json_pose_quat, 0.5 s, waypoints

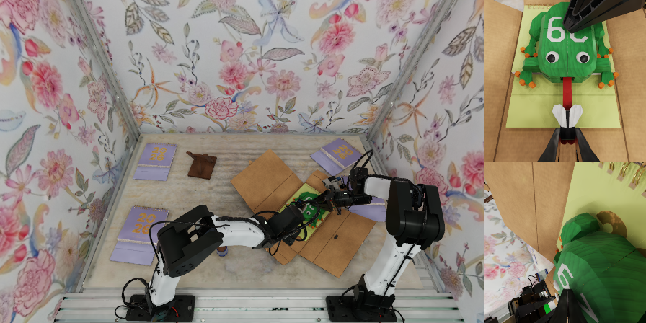R 343 -212 57, 16 83 -53, -21 -50 -84, 0. L 256 -118 48, 49 -49 -72, -69 -72 2, 13. Camera -136 65 878, 64 -1 -77, 0 -100 1
{"right": {"position": [0.343, -0.212, 0.057], "rotation": [0.483, -0.865, 0.133, -0.016], "gripper": 0.000}, "left": {"position": [0.256, -0.118, 0.048], "rotation": [0.147, 0.863, -0.342, 0.341], "gripper": 0.013}}

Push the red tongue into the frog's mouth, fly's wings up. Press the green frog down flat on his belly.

{"right": {"position": [0.335, -0.225, 0.032], "rotation": [0.438, -0.886, 0.151, -0.001]}, "left": {"position": [0.271, -0.131, 0.052], "rotation": [0.155, 0.856, -0.344, 0.354], "gripper": 0.000}}
